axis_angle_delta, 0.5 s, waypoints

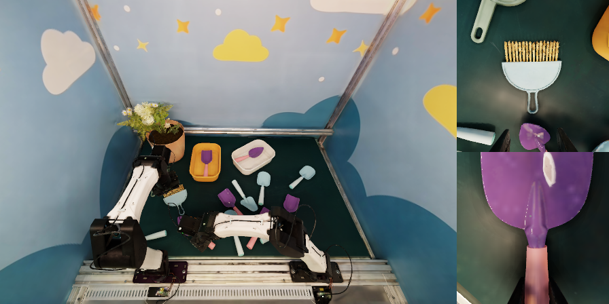R 120 150 18, 12 15 -98, 81 -59 1, 22. L 287 301 148, 19 0 -98, 47 -88 10, 43. Camera -116 70 872, 65 -3 -76, 0 -100 3

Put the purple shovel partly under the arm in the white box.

right position: 0.0 0.2 4.7; rotation: 0.97 -0.24 0.03 0.2; gripper: 0.7
left position: 0.0 0.0 0.0; rotation: 0.48 0.11 -0.87 0.1; gripper: 4.4
